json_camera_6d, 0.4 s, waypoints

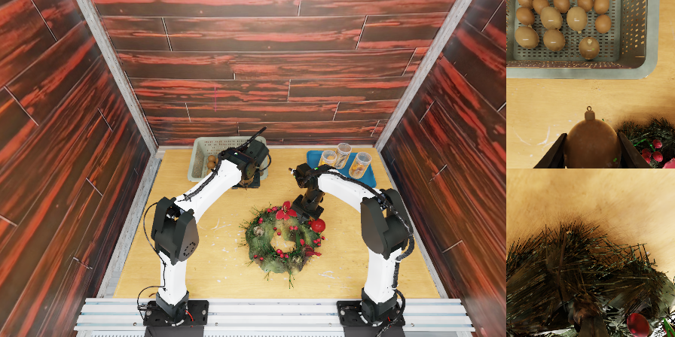R 184 201 903, -17 76 63, 79 49 -38, 0. L -31 53 887, -4 24 97, 100 -2 5, 48. Camera 892, -1 -64 -77
{"right": {"position": [0.184, 0.201, 0.903], "rotation": [0.594, -0.434, 0.677, 0.787, 0.490, -0.375], "gripper": 0.000}, "left": {"position": [-0.031, 0.053, 0.887], "rotation": [-0.035, -0.971, 0.239, 0.999, -0.024, 0.048], "gripper": 0.048}}

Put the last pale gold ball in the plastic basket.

{"right": {"position": [0.192, 0.219, 0.925], "rotation": [0.599, -0.454, 0.659, 0.792, 0.453, -0.408], "gripper": 0.001}, "left": {"position": [-0.064, -0.019, 0.972], "rotation": [-0.024, -0.979, 0.202, 1.000, -0.021, 0.015], "gripper": 0.042}}
